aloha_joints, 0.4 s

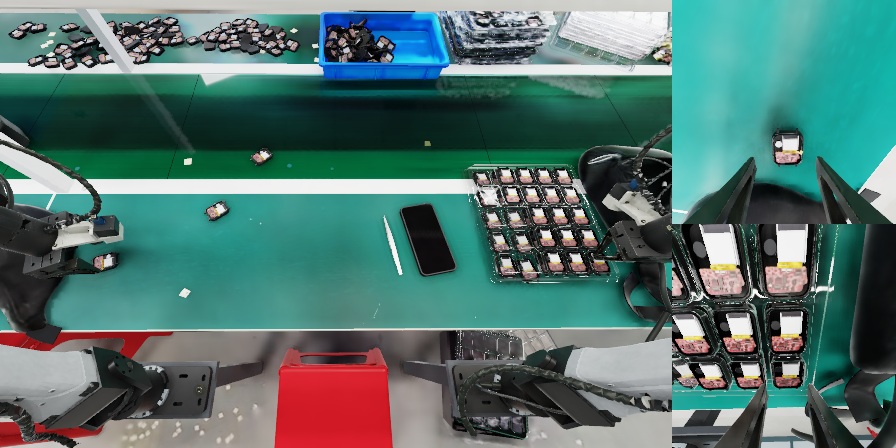R joints -46 103 70 -56 0 -44, 224 -539 60, 0 -1 -100, -2 -100 1, 40. L joints 40 101 62 -54 7 113, 232 476 40, 4 -13 -99, -96 -28 0, 62. Camera 57 -2 562, 42 -1 -91, 0 -100 1
[0.690, 1.766, 1.074, -0.934, 0.123, 1.978, 0.66, -0.795, 1.803, 1.218, -0.974, 0.008, -0.773, 0.43]

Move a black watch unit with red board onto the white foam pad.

[0.706, 1.802, 1.041, -0.875, 0.122, 1.989, 0.66, -0.808, 1.814, 1.186, -0.930, 0.007, -0.797, 0.44]
